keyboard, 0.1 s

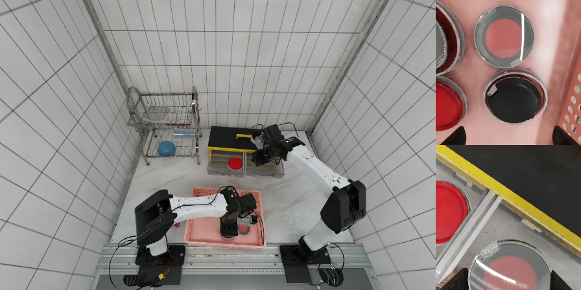R 200 697 504, -22 88 42, 88 -1 47, 61. L 50 816 227, 5 100 -2, 0 -2 -100, 77. Camera 886, 0 77 64, 100 0 0

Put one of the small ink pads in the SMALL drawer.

R> x11 L> x1
